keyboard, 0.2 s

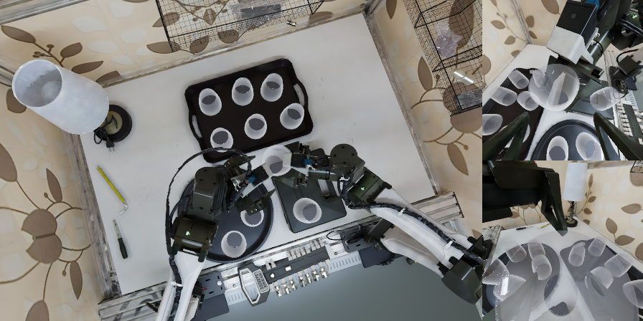R 88 753 81, -94 29 15, 15 -2 99, 70. L 46 708 42, 75 51 43, 50 -1 -86, 94. Camera 974, 0 99 11, 100 0 0

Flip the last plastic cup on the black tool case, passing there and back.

R> a1 q10 x41 L> d14 f5 w9
